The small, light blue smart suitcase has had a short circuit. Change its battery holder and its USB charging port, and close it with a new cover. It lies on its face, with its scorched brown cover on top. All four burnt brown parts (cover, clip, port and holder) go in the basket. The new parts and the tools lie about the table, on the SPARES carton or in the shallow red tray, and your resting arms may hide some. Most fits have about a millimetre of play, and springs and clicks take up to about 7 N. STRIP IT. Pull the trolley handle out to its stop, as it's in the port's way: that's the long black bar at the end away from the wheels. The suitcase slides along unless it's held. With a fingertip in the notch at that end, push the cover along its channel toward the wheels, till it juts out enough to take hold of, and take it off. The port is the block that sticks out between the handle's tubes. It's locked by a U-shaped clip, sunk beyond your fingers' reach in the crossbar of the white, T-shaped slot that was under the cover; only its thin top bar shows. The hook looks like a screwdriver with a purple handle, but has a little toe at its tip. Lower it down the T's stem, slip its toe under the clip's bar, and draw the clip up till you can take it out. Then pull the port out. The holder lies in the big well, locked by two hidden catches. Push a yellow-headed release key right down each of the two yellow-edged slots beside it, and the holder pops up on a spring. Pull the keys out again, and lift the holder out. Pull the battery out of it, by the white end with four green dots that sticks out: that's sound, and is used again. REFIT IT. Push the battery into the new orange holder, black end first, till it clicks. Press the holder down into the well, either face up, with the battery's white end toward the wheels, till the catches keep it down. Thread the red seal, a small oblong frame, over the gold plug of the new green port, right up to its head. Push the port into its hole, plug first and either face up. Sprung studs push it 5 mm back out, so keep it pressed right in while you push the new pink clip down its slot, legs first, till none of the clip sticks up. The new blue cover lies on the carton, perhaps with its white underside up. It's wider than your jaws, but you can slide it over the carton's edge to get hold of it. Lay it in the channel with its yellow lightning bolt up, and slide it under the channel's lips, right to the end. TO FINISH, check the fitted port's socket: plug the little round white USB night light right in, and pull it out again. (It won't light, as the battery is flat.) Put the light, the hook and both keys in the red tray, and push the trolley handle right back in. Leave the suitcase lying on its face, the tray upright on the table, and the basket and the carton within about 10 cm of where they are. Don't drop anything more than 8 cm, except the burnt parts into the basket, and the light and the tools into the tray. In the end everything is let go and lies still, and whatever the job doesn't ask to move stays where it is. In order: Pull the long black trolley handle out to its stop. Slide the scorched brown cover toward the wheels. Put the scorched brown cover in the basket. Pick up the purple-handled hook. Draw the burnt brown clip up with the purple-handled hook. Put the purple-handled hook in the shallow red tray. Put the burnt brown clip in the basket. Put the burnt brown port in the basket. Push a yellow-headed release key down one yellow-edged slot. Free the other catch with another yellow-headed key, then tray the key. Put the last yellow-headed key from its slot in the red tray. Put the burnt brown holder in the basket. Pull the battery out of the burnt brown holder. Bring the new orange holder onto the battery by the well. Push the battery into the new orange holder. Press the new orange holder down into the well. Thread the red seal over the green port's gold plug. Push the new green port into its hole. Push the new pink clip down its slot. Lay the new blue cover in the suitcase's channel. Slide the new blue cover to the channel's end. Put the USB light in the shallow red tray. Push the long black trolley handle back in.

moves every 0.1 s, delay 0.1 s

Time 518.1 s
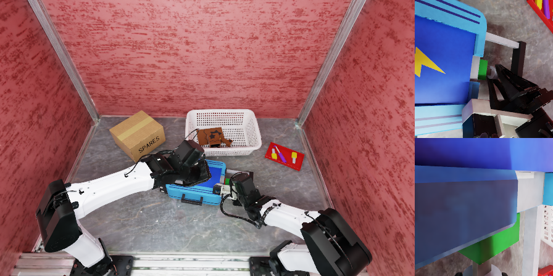C550 R534705361489569572513429570023 L504672354555575536580441500000

hold
hold
hold
hold
R500490500 L493505504497501504500
R500479500 L487510508495502508500
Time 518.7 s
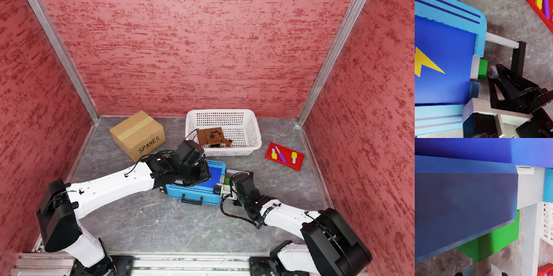C550 R534705361489569572513429569023 L504672354555576535581441500000

R507471505498503502500 L479517512492503514500
R514466512496506503500 L470523515490504518500
R524472518492509505500 L467526513489505520500
R528481518488509506500 L466527509488506521500
R522491511488506506500 L472523502489506517500
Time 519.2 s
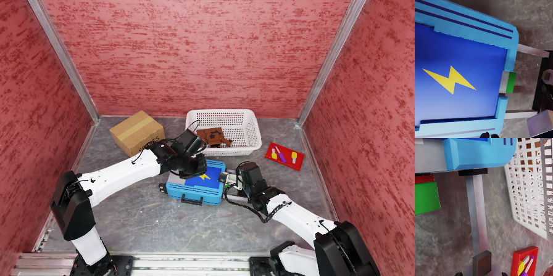C550 R543692367495568573524430567022 L497678362541587528590456504000

R520496511487506507500 L473521501489506516500
R520499512486506508500 L472520501489506516500
R521496516487507509500 L473518503490506515500
R524493519488509510500 L471520504490505516500
R524494519487510511500 L469521504489505517500
